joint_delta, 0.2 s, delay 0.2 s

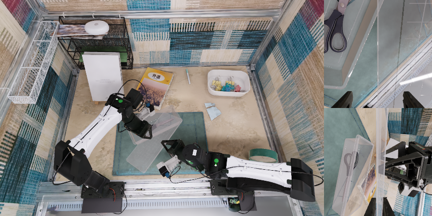R joints 73 60 35 0 19 -83, 158 8 203, 55 73 -41, 25 33 91, 6. L joints -30 91 79 -73 24 4, 221 98 168, -16 -39 -91, -54 -73 41, 63. Camera -87 11 997, 47 1 -88, -2 -100 -2

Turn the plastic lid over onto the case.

R500500500500500500494 L535493561439476500501
